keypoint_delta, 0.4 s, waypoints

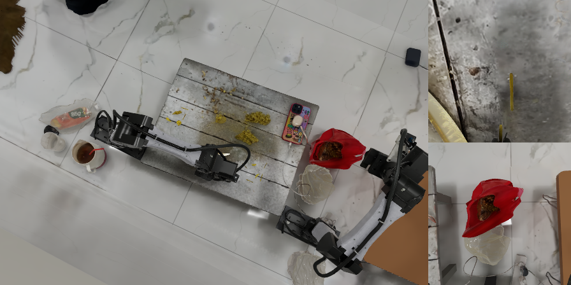R 514 1123 147, 18 89 42, 90 2 -43, 92. L -15 1381 157, 3 100 1, -41 2 -91, 1. Camera 1428, 0 98 18, 100 0 0

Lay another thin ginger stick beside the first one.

R500500500 L515523478500500503495500496
